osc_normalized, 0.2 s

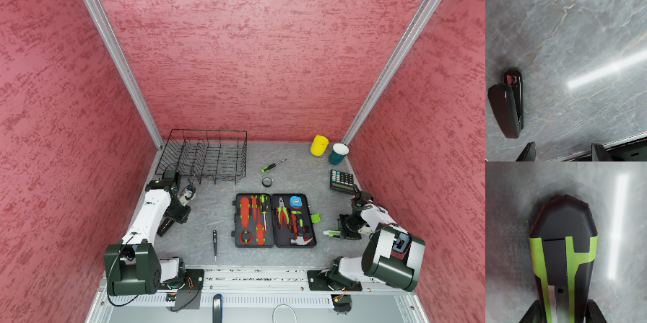R 178 -387 23, -2 0 -100, -100 9 2, 34. L 207 313 115, 1 0 -100, -42 -91 -1, 43. Camera -113 58 898, 62 0 -78, 1 -100 1

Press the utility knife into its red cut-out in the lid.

[0.021, 0.039, 0.230, -0.005, -0.011, 0.033, 1.00, 0.000, 0.000, 0.000, 0.000, 0.000, 0.000, 0.13]
